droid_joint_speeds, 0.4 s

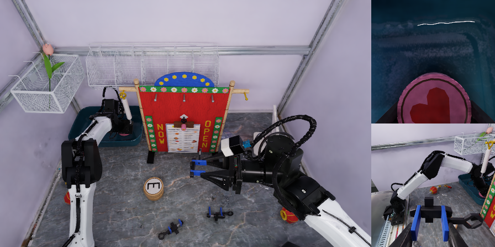R joints 29 56 54 -12 -51 -6, 196 -51 353, 16 98 -14, 98 -18 -10, 38. L joints 1 146 123 -36 3 4, 614 304 29, 52 -5 -85, -9 -100 1, 77. Camera -57 18 817, 66 -4 -75, -3 -100 2

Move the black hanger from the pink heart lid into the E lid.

[0.00, 0.00, 0.00, 0.00, 0.00, 0.00, 0.73, 0.00, 0.00, -0.01, 0.00, 0.00, 0.00, 0.28]
